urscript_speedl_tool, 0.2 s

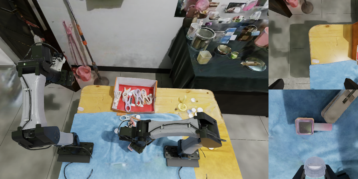R 54 833 187, 1 100 0, 61 0 80, 30. L -349 611 461, 3 89 45, 100 -1 -6, 92. Camera 923, 2 83 55, 100 -3 0

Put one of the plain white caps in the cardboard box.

speedl(in_tool([0.024, 0.055, 0.001, 0.00, -0.02, 0.20]), a=5) # right
rq_move(189) # right
speedl(in_tool([0.000, 0.000, 0.000, 0.00, 0.00, 0.00]), a=5) # left
rq_move(0) # left
